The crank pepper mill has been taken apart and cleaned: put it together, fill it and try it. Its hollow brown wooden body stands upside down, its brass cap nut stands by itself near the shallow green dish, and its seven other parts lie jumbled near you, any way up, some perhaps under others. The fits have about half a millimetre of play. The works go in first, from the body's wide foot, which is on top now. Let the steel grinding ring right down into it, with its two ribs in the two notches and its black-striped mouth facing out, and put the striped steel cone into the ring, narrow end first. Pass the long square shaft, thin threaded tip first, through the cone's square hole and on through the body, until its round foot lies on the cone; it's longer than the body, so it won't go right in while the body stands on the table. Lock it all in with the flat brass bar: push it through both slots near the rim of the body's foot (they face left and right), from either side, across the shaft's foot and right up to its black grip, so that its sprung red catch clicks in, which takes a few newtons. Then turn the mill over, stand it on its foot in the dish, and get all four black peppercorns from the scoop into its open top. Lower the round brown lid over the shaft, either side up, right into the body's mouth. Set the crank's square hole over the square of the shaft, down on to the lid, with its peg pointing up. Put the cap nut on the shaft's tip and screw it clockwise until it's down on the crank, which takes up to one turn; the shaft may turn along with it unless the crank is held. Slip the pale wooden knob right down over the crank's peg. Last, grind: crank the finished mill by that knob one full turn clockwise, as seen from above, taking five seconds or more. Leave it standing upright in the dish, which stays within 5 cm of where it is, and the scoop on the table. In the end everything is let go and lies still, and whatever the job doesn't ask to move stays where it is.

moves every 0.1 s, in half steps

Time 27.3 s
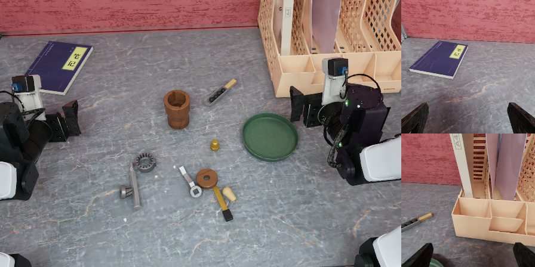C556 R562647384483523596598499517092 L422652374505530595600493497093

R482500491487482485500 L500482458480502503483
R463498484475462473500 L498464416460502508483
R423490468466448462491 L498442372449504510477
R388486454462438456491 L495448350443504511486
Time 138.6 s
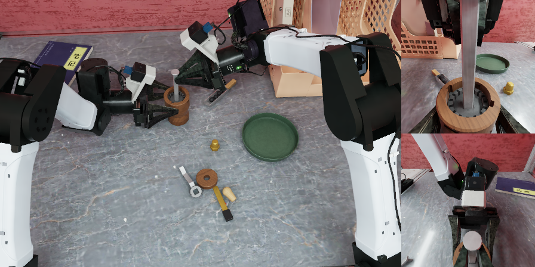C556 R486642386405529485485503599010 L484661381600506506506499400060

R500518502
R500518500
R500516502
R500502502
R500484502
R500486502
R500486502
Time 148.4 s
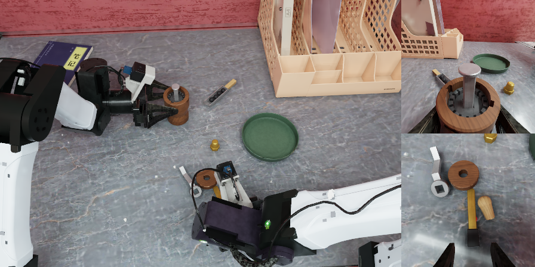C556 R513670319482581556595499532041 L484661381600506506506499400060

R500534500494496498500
R504538500492496498500
R504538502492496498500
R504532498492496498500
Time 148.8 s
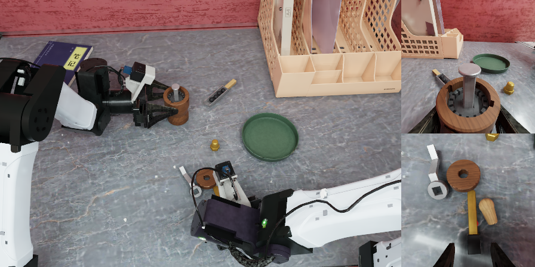C556 R513672321482581556595499532041 L484661381600506506506499400060

R502526494494496498500
R504522492494496498500
R506522492494496498500
R508522492494496496500
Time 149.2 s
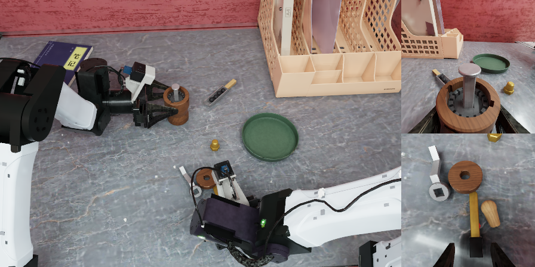C556 R512673321481581556595500532041 L484661381600506506506499400060

R510522492494498496500
R508520492494498496500
R504512496
R500506498
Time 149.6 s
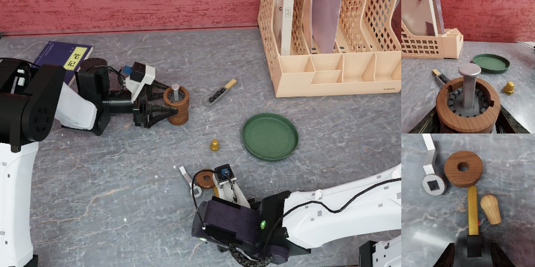C556 R513675320482582554594499533041 L484661381600506506506499400060

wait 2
R504502498
R504502498
R504502498
R504502498
R504502498
R504502498
R504502498
R504502498
R504502498
R504502498
hold
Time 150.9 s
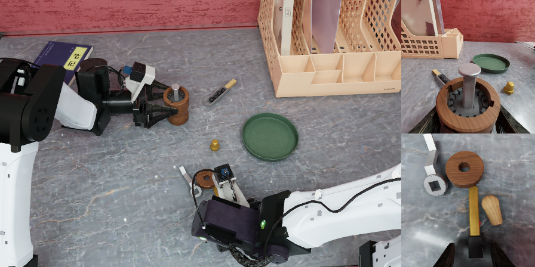C556 R513675320482582554594499533041 L484661381600506506506499400060

R502502500500500500460
R502502500500500500460
R502502500500500500481
R502500500500500498485
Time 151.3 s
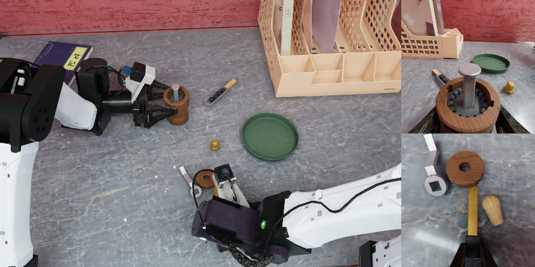C556 R512675320481582554594500533016 L484661381600506506506499400060

R502500500500500498485
R502502500498500498485
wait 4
R491494478500496498490 L500482502
R480488455500490498490 L500464500
R484470463500464500490 L500448500
R489454481500442502490 L500434502
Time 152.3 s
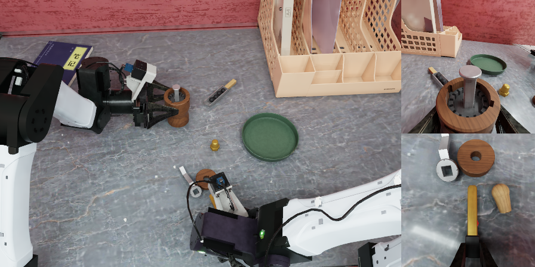C556 R513674315480584551591496542015 L484660380600507505506491401060

R511426529500424506490 L498416508514496499490
R521404565502414508490 L495402514520494497490
R524392591504408510490 L502396492522478499490
R526394591506398508490 L507398470522462501490
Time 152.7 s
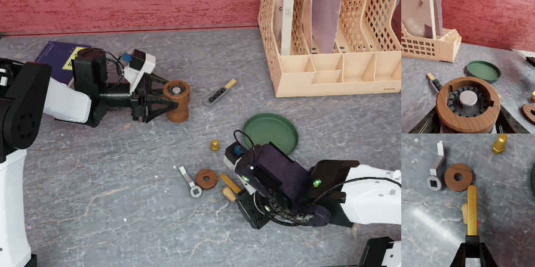C556 R523664328467586538576500565015 L485652376599509508509486401060

R518392591508394508490 L519416433522450501490
R509384593511390513490 L528424423528444501490
R507386594511386515490 L528436423534438500490
R509390593509384514490 L523442433536432498490
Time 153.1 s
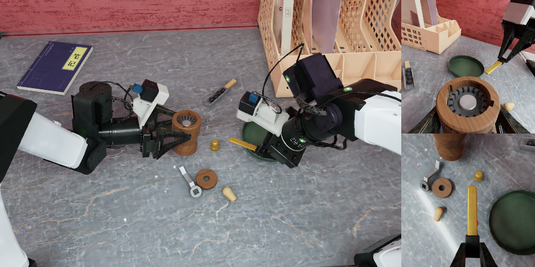C556 R530650348455587519545504589015 L492651352596519523526481405060

R496402574509382514490 L512440469538426496490
R481414551509382514490 L502432498540422492490
R456440508507402514490 L488422539541434488490
R437458479503422512490 L479414561541448484490
